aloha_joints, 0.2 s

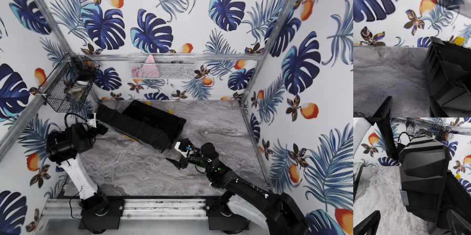R joints 38 55 22 25 -27 -13, 211 -40 224, 41 90 -14, 91 -39 16, 92. L joints 27 126 56 52 52 -1, 488 406 82, 88 -44 -19, -38 -88 27, 50. Camera -125 -60 894, 63 0 -78, 0 -100 0
[0.476, 2.193, 0.973, 0.899, 0.915, -0.022, 0.54, 0.669, 0.959, 0.379, 0.430, -0.464, -0.234, 1.00]

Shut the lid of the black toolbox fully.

[0.476, 2.193, 0.973, 0.899, 0.915, -0.022, 0.54, 0.738, 0.987, 0.397, 0.585, -0.308, -0.246, 1.00]
